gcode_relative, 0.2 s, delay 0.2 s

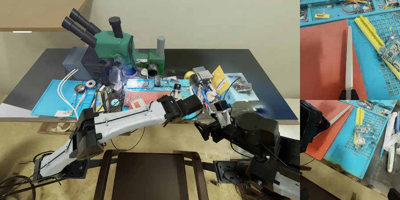R 198 -238 102, 63 37 -68, 46 -89 -5, 94. L 300 -114 37, 60 -15 -79, -21 -98 3, 8. Camera 53 -2 541, 48 2 -87, 2 -100 -1

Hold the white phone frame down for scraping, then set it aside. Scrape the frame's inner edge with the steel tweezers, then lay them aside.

T1 G91 G1 X0.2 Y-0.4 Z0.1 A0.0 B0.0 C0.0 S94.3
T2 G91 G1 X0.6 Y-1.2 Z8.3 A-0.6 B-0.1 C0.0 S27.7
